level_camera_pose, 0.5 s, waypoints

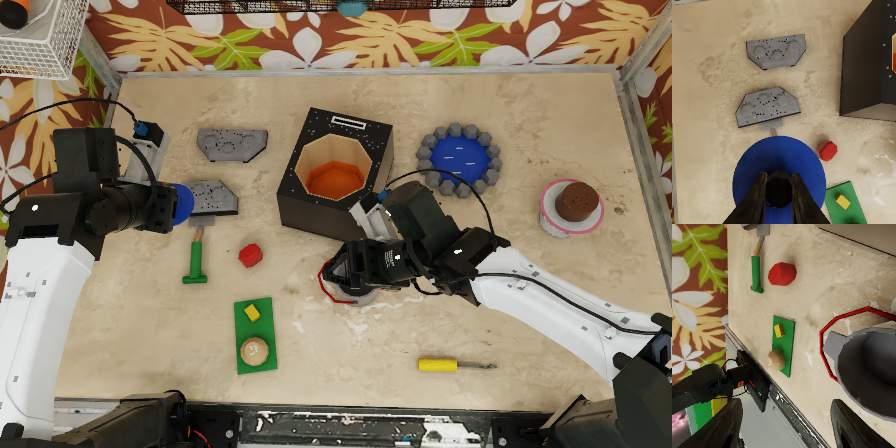R -27 726 231, -77 63 2, 63 76 16, 66. L -298 651 334, 9 84 53, 98 3 -21, 20. Camera 866, -5 91 40, 100 5 0
R493682308423563502563576516066 L426663334509584553598503479020

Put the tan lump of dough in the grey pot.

R470691295469594514582519554073 L426663334509584553598503479000
